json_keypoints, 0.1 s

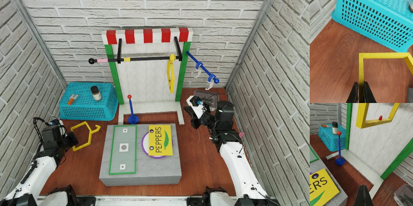R 346 -202 285, 71 64 -29, 70 -68 22, 0. L 294 364 112, 72 12 -68, 36 -91 22, 7. Camera -115 -57 903, 62 0 -78, 0 -100 1
{"right": {"points": [260.8, -279.1, 319.3, 339.1, -195.3, 282.7, 353.2, -208.9, 287.1]}, "left": {"points": [207.4, 350.1, 193.9, 298.7, 352.0, 115.0, 289.1, 376.2, 109.0]}}

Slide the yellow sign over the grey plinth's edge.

{"right": {"points": [253.9, -256.9, 325.2, 325.7, -176.5, 271.5, 340.5, -188.8, 276.7]}, "left": {"points": [214.2, 333.1, 219.0, 306.7, 322.5, 142.7, 300.0, 339.6, 134.8]}}
